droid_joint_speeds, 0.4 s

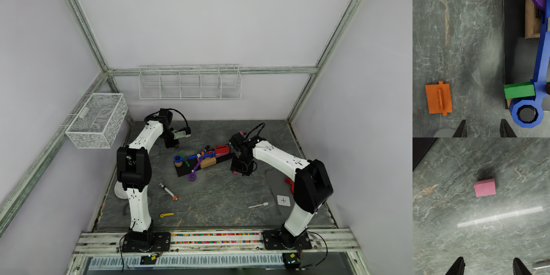R joints 32 102 80 -63 -4 49, 285 -117 106, 2 9 -100, -29 -95 -10, 47. L joints -8 119 105 -60 12 64, 456 211 124, 23 -24 -94, -94 -32 -15, 33. Camera -114 58 871, 64 -2 -77, -2 -100 1

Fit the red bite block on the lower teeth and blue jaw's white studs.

[0.11, 0.31, 0.38, 0.01, 0.11, -0.33, 0.49, 0.00, 0.00, 0.00, 0.00, 0.00, 0.00, 0.66]
